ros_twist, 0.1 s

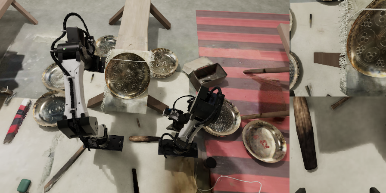R 150 -157 117, -3 64 -77, 97 -18 -18, 65. L 276 246 457, 45 0 -89, -1 -100 -1, 94. Camera -194 -21 1106, 46 2 -89, 8 -100 2

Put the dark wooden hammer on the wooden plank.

right_twist: {linear: {x: 0.000, y: 0.000, z: 0.000}, angular: {x: 0.00, y: -0.03, z: 0.02}}
right_gripper: {position: 0.064}
left_twist: {linear: {x: 0.000, y: 0.000, z: 0.000}, angular: {x: 0.00, y: 0.00, z: 0.00}}
left_gripper: {position: 0.094}
